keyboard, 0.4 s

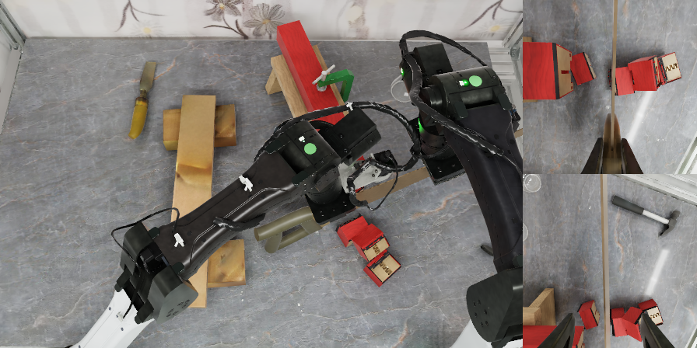R 289 746 349, 30 95 11, 32 1 -95, 59. L 116 801 293, 28 96 5, 33 -5 -94, 17. Camera 958, -1 92 40, 100 1 0

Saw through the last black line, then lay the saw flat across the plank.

R> s1 L> a5 w7 i1 q1 j1 x17
